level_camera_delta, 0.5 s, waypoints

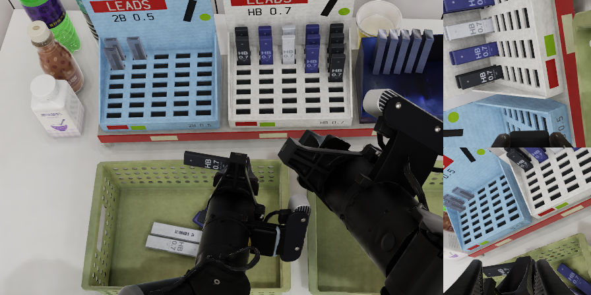R 46 542 267, -28 59 76, 77 61 -18, 25. L -47 711 324, 9 48 87, -17 87 -46, 19. Camera 879, -9 89 45, 99 10 0

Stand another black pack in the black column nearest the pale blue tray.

R476522500489504498499 L502493500514554599493
